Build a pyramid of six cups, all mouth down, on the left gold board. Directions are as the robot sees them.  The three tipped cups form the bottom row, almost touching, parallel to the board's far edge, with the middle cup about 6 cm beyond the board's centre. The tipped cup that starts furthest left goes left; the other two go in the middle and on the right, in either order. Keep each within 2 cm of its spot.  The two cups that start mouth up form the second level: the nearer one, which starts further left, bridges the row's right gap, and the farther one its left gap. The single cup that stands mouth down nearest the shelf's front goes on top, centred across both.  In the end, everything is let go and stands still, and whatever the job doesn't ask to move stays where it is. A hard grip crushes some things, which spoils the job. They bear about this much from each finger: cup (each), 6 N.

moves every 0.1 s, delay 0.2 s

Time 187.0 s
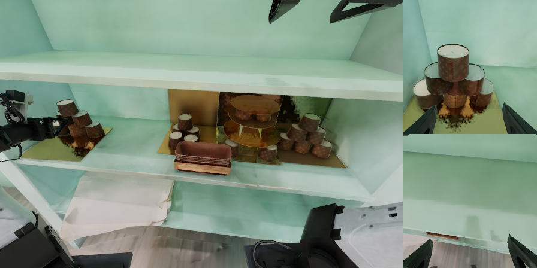C534 R537499326498554584600497505092 L376573372514521597599492488075

L500487477500485506505
L498485481500485505500
L499485484500485504500
L500484485501486504500
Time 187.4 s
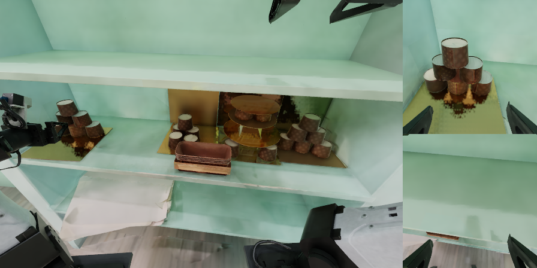C534 R537499326498554584600497505092 L377573366500523597600496501085

L498484488502489503500
L500484492502491503500
L502484493502493503500
L503482494503494503500
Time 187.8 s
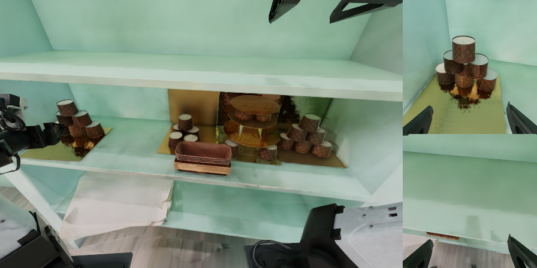C534 R537499326498554584600497505092 L378572361488524596599497513085

L502482494503494503500
L503483494503494503500
L502484495502495503500
L501485497502496503500
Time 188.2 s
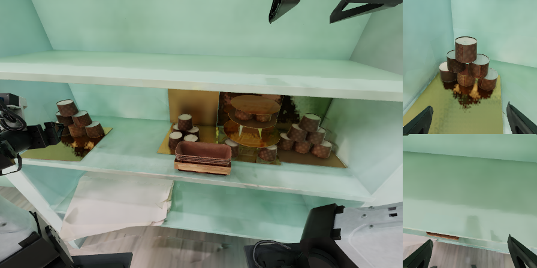C534 R537499326498554584600497505092 L379571359483524596598497518085

L500487498502498503500
L501490498
L501490498
L501490498
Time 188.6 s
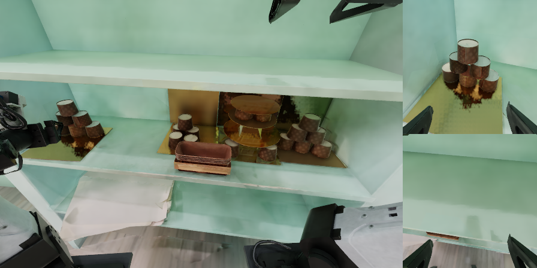C534 R537499326498554584600497505092 L379569359480523595598498521085

L500492499
L500496499
hold
hold
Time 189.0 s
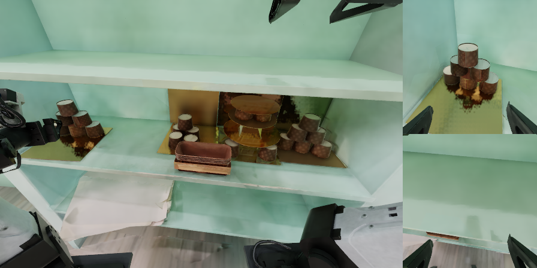C534 R537499326498554584600497505092 L379567359480521596598500521085

hold
hold
hold
hold
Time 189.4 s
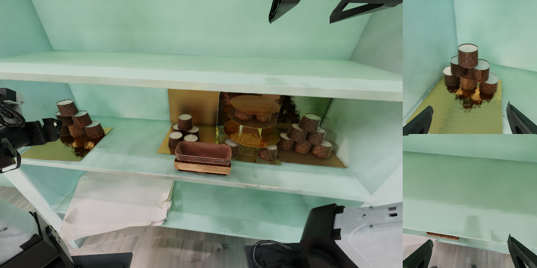C534 R537499326498554584600497505092 L379567358479521596598500521085

hold
hold
hold
hold
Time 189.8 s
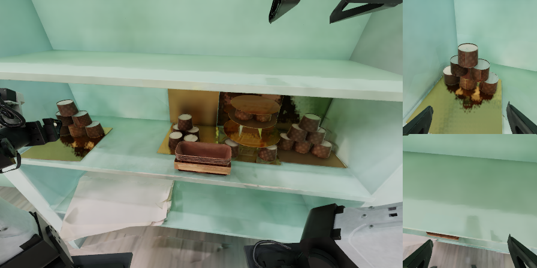C534 R537499326498554584600497505092 L379567358480521596598500521085

hold
hold
hold
hold
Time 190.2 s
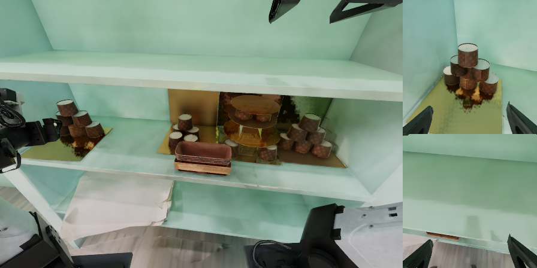C534 R537499326498554584600497505092 L379567358480521596598500521085

hold
hold
hold
hold
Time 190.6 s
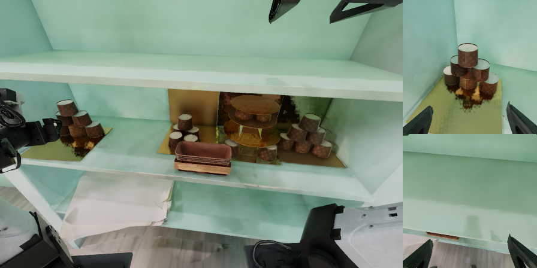C534 R537499326498554584600497505092 L379567358480521596598500521085

done
